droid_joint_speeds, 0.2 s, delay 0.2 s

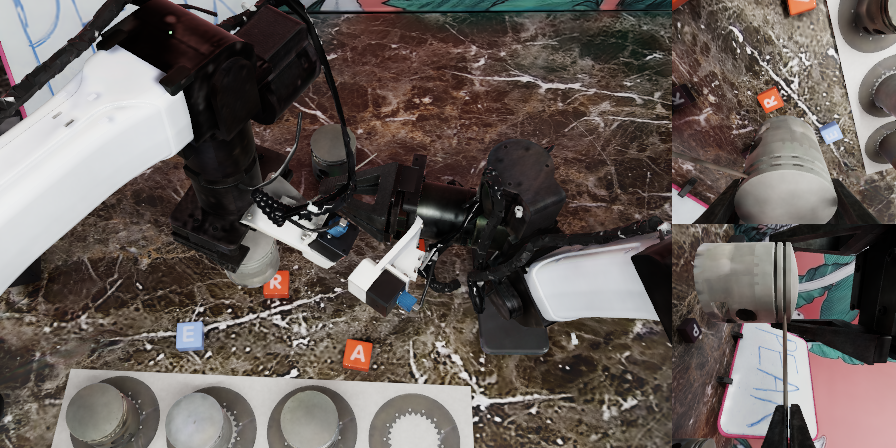R joints 27 111 46 66 -51 -90, 343 18 156, 22 98 -1, 0 1 100, 2. L joints -34 108 103 -85 -1 79, 290 105 159, -1 1 -100, -91 41 2, 59. Camera 5 0 713, 48 2 -88, 1 -100 -2

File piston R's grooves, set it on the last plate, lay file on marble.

[-0.01, -0.01, -0.02, -0.02, 0.03, -0.13, 1.00, 0.00, 0.00, 0.00, 0.00, 0.00, 0.00, 0.80]
